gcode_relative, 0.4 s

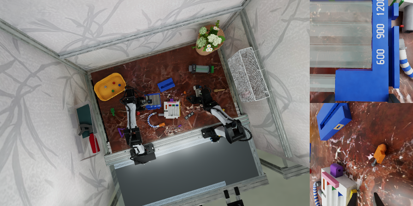R 316 -172 57, 41 59 -70, -10 -73 -68, 18. L 357 180 71, -17 -48 -86, -98 15 11, 59. Camera 285 116 1378, 5 -1 -100, -27 -96 0

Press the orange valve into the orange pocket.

T1 G91 G1 X7.5 Y-13.5 Z-4.0 A1.7 B4.4 C-4.8 S19.0
T2 G91 G1 X11.8 Y21.7 Z-24.8 A-0.3 B-0.4 C0.6 S47.2
